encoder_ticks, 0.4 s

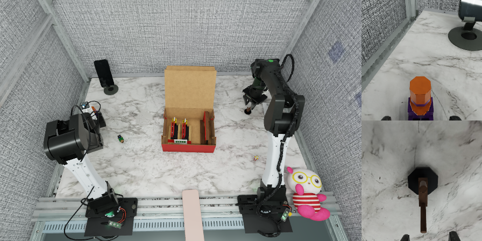R joints -3 134 124 -81 -1 52, 450 -329 77, -2 0 -100, -82 -58 2, 30. L joints 20 111 35 56 2 1, 432 456 52, 89 29 -35, 31 -95 0, 48. Camera -144 30 856, 55 -1 -84, -2 -100 0
2012,3574,3455,1130,2040,2634,30,2274,3313,2443,2681,2067,2057,48

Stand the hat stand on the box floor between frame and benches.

2015,3567,3405,1191,2040,2632,30,2274,3313,2443,2681,2067,2057,49
